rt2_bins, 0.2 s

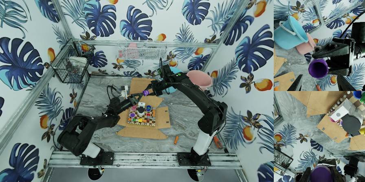R 357 -5 258, 14 66 -73, -81 -35 -47, 34. L 329 46 258, 59 -80 10, -44 -21 87, 54. Camera -135 84 854, 64 -2 -76, 0 -100 3

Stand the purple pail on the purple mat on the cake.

0 128 128 127 128 129 128 176 133 123 128 130 129 128 111
